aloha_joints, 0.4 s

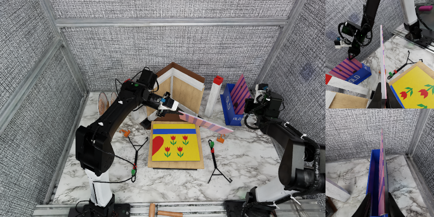R joints -13 88 54 10 -10 1, 461 -386 205, 92 -4 -40, -8 -99 -9, 25. L joints -25 107 105 -59 68 90, 304 -13 312, -23 -91 -34, -78 38 -49, 6. Camera -151 66 873, 65 -1 -76, -2 -100 0
[-0.440, 1.869, 1.834, -1.025, 1.182, 1.570, 0.06, -0.232, 1.542, 0.939, 0.173, -0.178, 0.016, 0.27]

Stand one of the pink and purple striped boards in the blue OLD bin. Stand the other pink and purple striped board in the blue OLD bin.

[-0.440, 1.869, 1.834, -1.025, 1.182, 1.570, 0.00, -0.242, 1.542, 0.938, 0.134, -0.186, 0.008, 0.27]
